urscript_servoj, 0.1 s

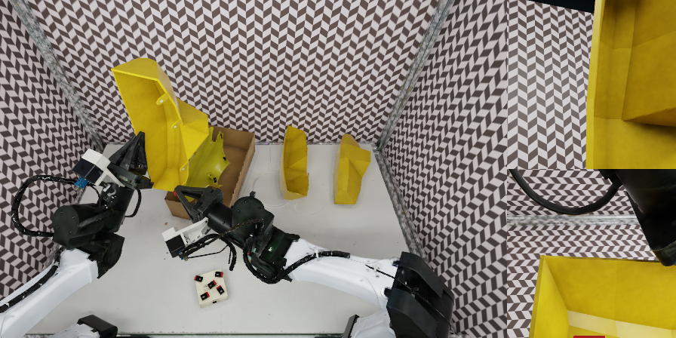R joints 59 83 56 33 2 -91, 251 99 351, 55 83 9, -6 -7 100, 13. L joints -22 61 38 64 7 2, 298 167 470, 66 -39 64, -44 -90 -9, 3. Camera -117 -60 870, 64 1 -77, 0 -100 0
servoj([1.0261, 1.4451, 0.9700, 0.5715, 0.0396, -1.5931]) # right
rq_move(219) # right
servoj([-0.3889, 1.0681, 0.6592, 1.1188, 0.1176, 0.0383]) # left
rq_move(247) # left

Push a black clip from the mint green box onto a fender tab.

servoj([1.0325, 1.4449, 0.9652, 0.5685, 0.0212, -1.5959]) # right
rq_move(255) # right
servoj([-0.3894, 1.0691, 0.6594, 1.1200, 0.1155, 0.0379]) # left
rq_move(255) # left
